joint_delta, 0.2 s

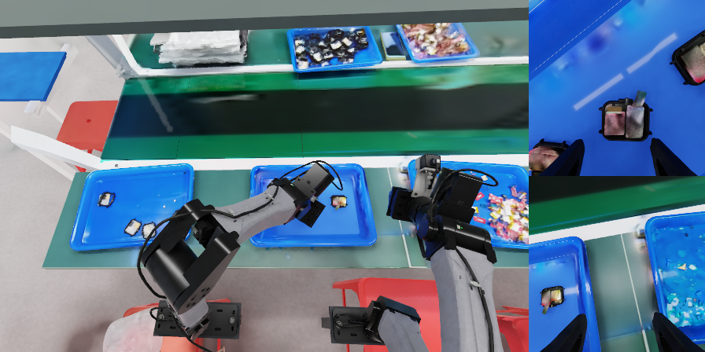R joints -19 58 43 -36 -5 -7, 277 -286 141, 62 -10 -78, -16 -99 -1, 62. L joints -45 104 64 -28 -5 -10, 293 -51 28, 31 -19 -93, -56 -83 -2, 62. Camera 6 18 772, 46 5 -89, 3 -100 -4

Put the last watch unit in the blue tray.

R500500500500500500501 L510373528399511515501
